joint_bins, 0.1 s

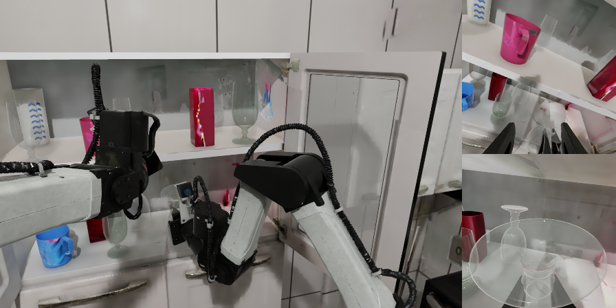R joints 38 127 54 78 25 -9, 466 34 144, 97 23 8, 22 -97 12, 24. L joints -29 62 49 3 -31 -30, 360 136 326, 99 4 -15, 10 -91 41, 47. Camera -268 93 528, 92 -25 -31, -26 -97 0

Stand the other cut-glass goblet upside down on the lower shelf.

121 140 152 107 120 131 0 127 136 140 120 118 134 125
